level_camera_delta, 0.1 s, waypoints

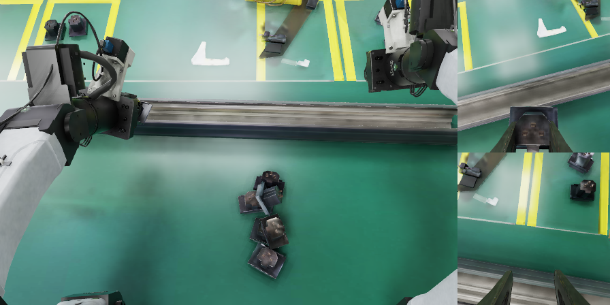R 243 576 441, -6 84 55, 100 1 9, 45. L -210 558 375, 20 75 63, 95 1 -32, 32. Camera 699, -5 89 44, 100 6 0

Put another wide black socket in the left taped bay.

R463495439501504499499 L454493555505503499468
